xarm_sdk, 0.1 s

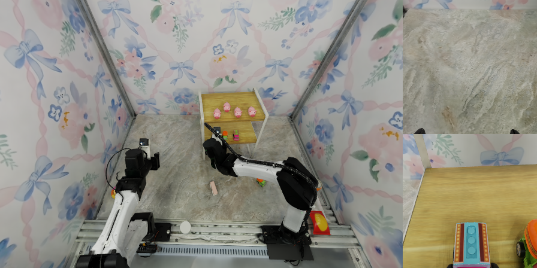R 398 7 178, 94 3 -34, 2 -100 -1, 28. L 301 316 181, 87 0 -50, 0 -100 0, 63. Camera -127 61 869, 63 2 -78, 2 -100 -1
right.set_servo_cartesian([398.4, 7.1, 178.4, -178.6, -70.0, 0.0])
right.set_gripper_position(253)
left.set_servo_cartesian([301.4, 315.9, 180.6, -179.9, -60.3, 0.0])
left.set_gripper_position(574)

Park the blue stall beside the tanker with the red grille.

right.set_servo_cartesian([398.4, 7.1, 178.3, -178.7, -70.0, 0.0])
right.set_gripper_position(237)
left.set_servo_cartesian([301.4, 315.8, 180.6, -180.1, -60.3, 0.1])
left.set_gripper_position(585)
